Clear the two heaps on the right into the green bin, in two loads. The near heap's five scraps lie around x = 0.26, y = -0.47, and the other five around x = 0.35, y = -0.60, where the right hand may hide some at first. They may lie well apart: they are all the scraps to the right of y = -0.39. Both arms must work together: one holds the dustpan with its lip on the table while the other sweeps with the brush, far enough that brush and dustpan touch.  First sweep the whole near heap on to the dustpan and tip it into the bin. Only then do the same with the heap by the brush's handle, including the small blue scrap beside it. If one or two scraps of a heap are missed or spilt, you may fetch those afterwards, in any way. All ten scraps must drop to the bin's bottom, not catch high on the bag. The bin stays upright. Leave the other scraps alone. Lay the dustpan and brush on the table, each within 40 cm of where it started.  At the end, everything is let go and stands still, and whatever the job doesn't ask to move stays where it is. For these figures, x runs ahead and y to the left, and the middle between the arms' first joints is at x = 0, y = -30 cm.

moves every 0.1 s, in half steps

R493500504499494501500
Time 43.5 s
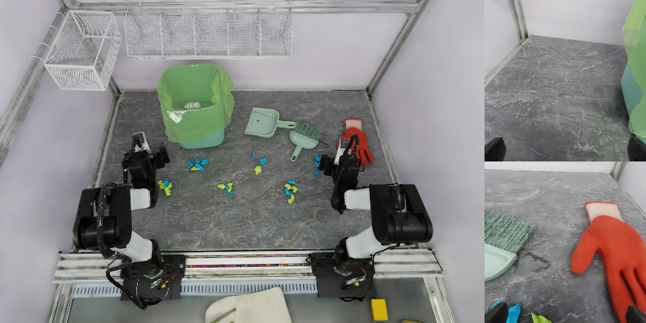C561 R593718379520543588598490482090 L418709381479534592597498523091

R488498510497490500500
R472496523493476502500
R456492538492464503500
R442488550490452505466
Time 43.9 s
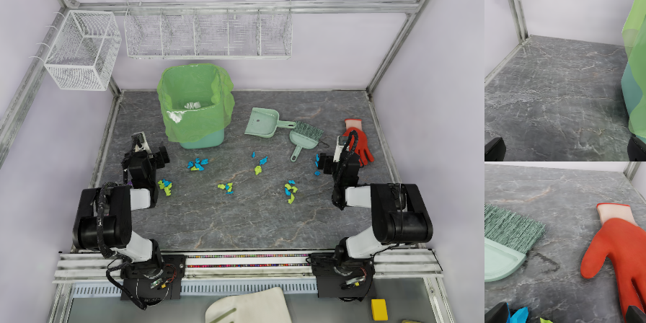C561 R590717382512546588599490491082 L418709381479534592597498523091

R434492550485446505466
R428500545480442503483
R426504540479440502500
R425508536479438502500
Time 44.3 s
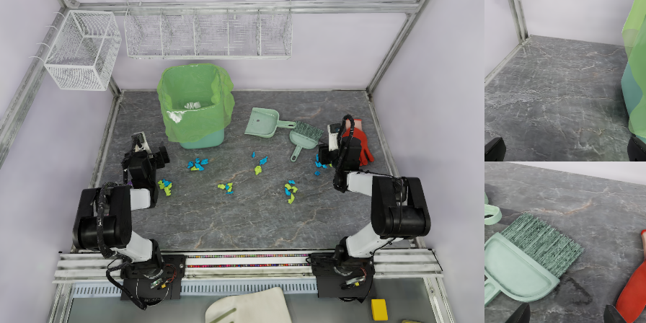C561 R581715391490552585598492517057 L418709381479534592597498523091

R425510533477438501500
R424508530479438499500
R424506530479438499500
R423506526479438499500
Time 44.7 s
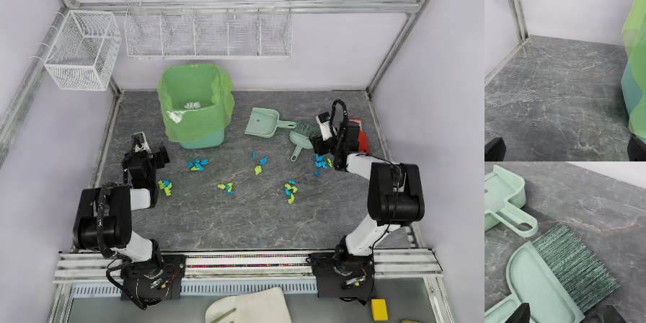C561 R573715400470559575590492543057 L418709381479534592597498523091

R424506522477438498500
R424508519477438498500
R420508515477436498500
R415510511477436495500
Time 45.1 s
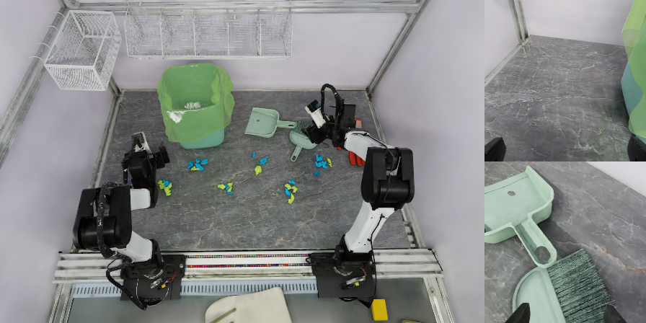C561 R565714409455565560576493565057 L418709381479534592597498523091

R418512505477438495500
R422510501477440495500
R428512495476442496500
R435512491476446496500
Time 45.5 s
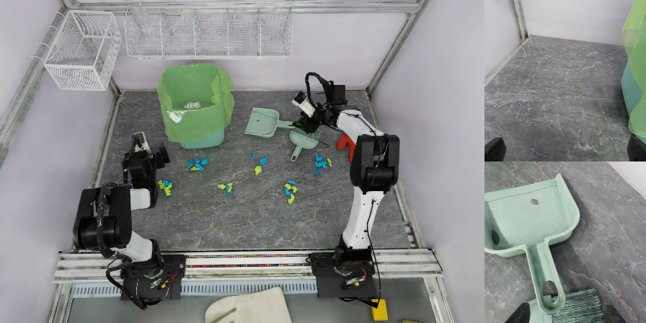C561 R556713417445571544556492582057 L418709381479534592597498523091

R439512483476452496500
R451512470477464501500
R457512467479468502500
R461510469479472502500
